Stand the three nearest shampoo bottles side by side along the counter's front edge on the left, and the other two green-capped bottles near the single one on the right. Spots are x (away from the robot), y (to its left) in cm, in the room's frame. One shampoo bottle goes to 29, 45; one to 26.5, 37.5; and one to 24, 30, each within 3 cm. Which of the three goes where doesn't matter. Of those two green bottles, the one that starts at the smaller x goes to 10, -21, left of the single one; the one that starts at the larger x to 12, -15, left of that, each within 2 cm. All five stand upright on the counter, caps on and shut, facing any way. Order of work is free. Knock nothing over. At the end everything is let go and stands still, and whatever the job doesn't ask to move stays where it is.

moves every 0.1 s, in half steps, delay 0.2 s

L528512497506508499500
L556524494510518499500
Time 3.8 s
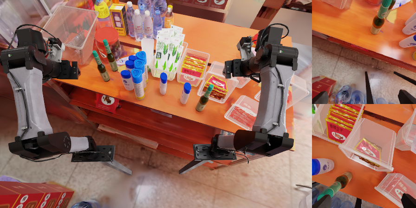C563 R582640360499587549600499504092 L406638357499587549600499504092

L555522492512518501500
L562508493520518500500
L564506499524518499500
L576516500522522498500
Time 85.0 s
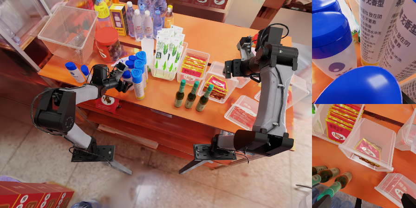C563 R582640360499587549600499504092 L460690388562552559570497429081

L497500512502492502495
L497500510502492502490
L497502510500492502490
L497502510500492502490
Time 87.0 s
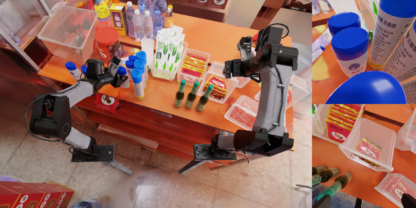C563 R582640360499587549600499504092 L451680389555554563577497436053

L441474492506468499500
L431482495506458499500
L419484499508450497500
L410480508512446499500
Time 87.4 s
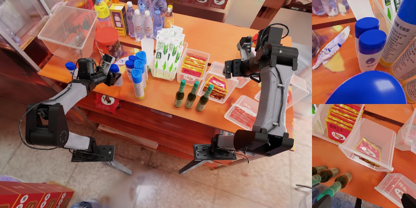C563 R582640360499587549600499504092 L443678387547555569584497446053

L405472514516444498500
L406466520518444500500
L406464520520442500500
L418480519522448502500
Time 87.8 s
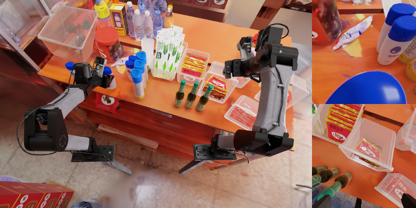C563 R582640360499587549600499504092 L431681387528558577595496468053

L427496516522456502500
L447492514520468502500
L463496514520478502500
L475500515518486502500
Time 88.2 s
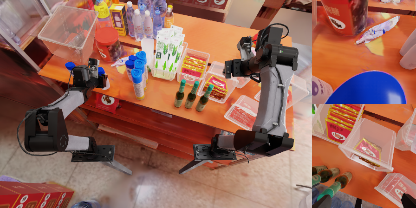C563 R582640360499587549600499504092 L422685388512557581599498487053

L481506512516490500500
L483502512516492500500
L487494511516492500500
L487488511516492500500
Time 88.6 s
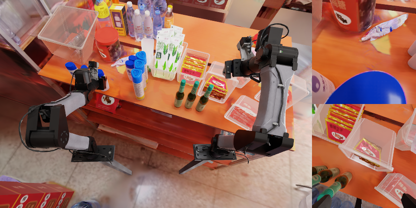C563 R582640360499587549600499504092 L421690388510557582599498490053

L489494509512492501500
L491498507510492501500
L492504505508492501500
L492510501504492502500
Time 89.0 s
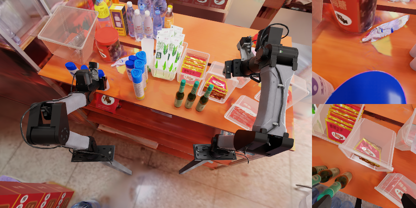C563 R582640360499587549600499504092 L421690390509554584600498491053

L492510497504494502500
L491510495502494502500
L491510493502494502500
L491510493500494502500
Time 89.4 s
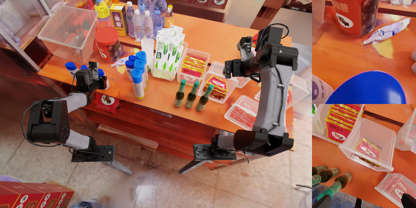C563 R582640360499587549600499504092 L420690391509552585600498491053

L491510493500494502500
L493510493
L493510493
L491510493500494502500
L491510493
L493510493
L493510493
L491510493
L491510493
L493510493
L493510493500494502516
L491510493500494502516
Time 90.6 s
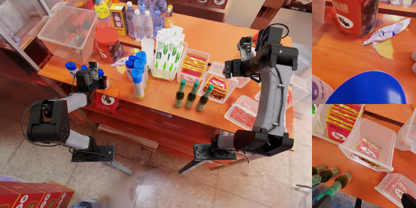C563 R582640360499587549600499504092 L420690391509552585600498491053

L493510491500494502510
L493512491
L493512491
L493514489
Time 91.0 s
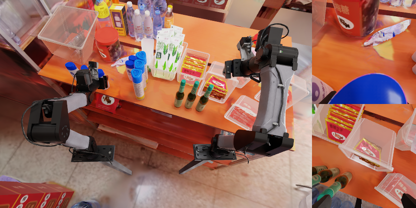C563 R582640360499587549600499504092 L420689391508551585600498492068

L492500463
L491486439
L488464409498496502513
L486448395498496502513
L486456391494496501517
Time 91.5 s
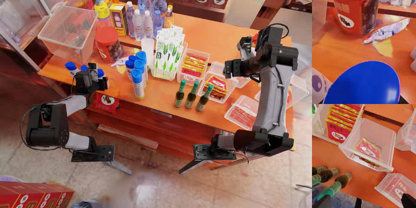C563 R582640360499587549600499504092 L420685386508550587600498492074

L486476389486496502511
L489514417478498502506
L494542442476500501500
L496554466476500501500
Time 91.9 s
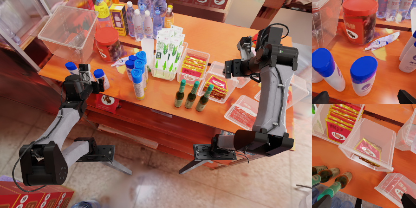C563 R582640360499587549600499504092 L419671372506544590600499494091

L497542476484500502500
L498532480488502501500
L498528482490502501500
L498526484490502501500
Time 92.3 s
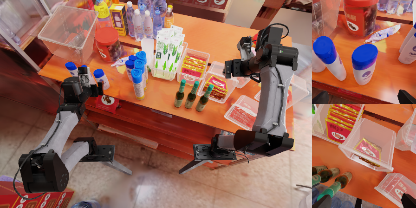C563 R582640360499587549600499504092 L419674371506548587600498494091

L500524484492502501500
L498524486492502503500
L498522486494502503500
L498522486494502503500
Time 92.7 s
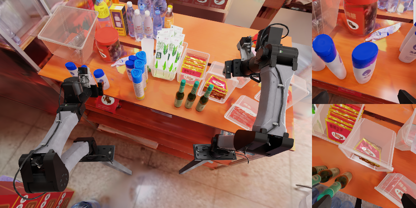C563 R582640360499587549600499504092 L418674371506549587600498494091

L498522486494502501500
L498522486494502501500
L500522486494502501500
L500522486494502501500
L500522486494502501500
L500522486494502501500
L500522486494502501500
L500522486494502501500
L500520486494500501500
L499512490
L499504494
L500500496
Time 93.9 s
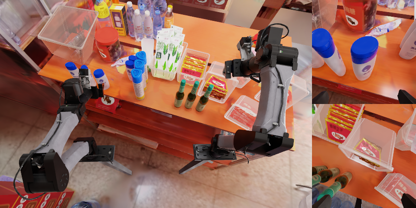C563 R582640360499587549600499504092 L418677369506552585600498494091

L500500496
L500500496
L500500496
hold
hold
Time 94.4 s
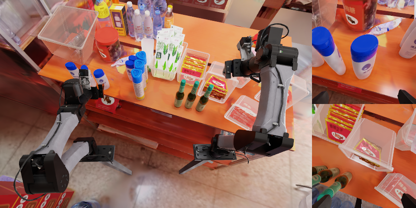C563 R582640360499587549600499504092 L418677369506552585600498494091

done
